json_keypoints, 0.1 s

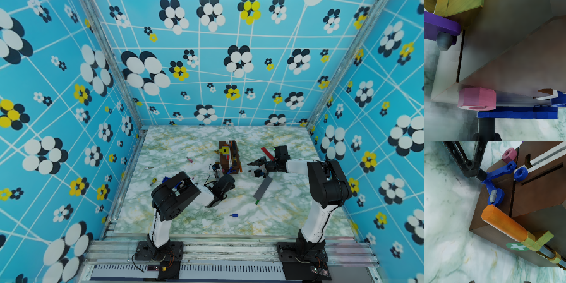R 387 -127 60, 24 84 -48, 67 22 71, 34. L 342 -3 22, 76 -31 -57, 6 -84 54, 11. Camera -118 69 883, 64 1 -77, 1 -100 -1
{"right": {"points": [358.3, -228.2, 117.7, 368.5, -132.9, 40.7, 404.7, -121.2, 78.7]}, "left": {"points": [250.5, 34.0, 90.5, 342.9, -16.3, 30.7, 341.1, 10.0, 13.9]}}

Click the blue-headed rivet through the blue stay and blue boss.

{"right": {"points": [358.2, -228.2, 117.6, 367.9, -133.1, 40.1, 405.1, -121.1, 79.1]}, "left": {"points": [250.4, 29.1, 100.7, 341.7, -9.3, 32.2, 340.5, 8.7, 23.5]}}
